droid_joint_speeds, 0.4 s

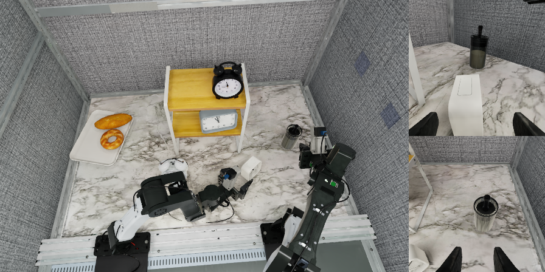R joints -37 38 34 -30 -32 -19, 245 -377 220, 88 -1 -47, -1 -100 1, 33. L joints -72 130 46 81 -19 -6, 209 -161 88, 60 -80 -4, -79 -60 8, 76. Camera -182 -6 997, 54 -2 -84, -6 -100 -2

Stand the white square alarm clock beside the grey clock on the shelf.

[0.00, 0.00, 0.00, 0.00, 0.00, 0.00, 0.64, 0.04, 0.37, 0.33, 0.02, 0.03, 0.01, 0.19]
